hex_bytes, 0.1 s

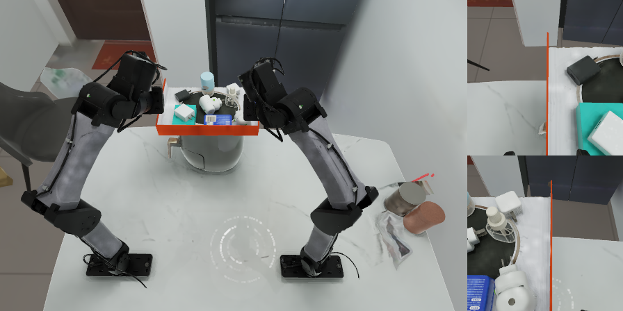R 83 529 531, -2 62 79, 100 0 2, 41. L -220 536 553, -3 63 77, 100 1 3, 42. Camera 954, 2 83 56, 100 -2 0

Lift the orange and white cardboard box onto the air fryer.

done
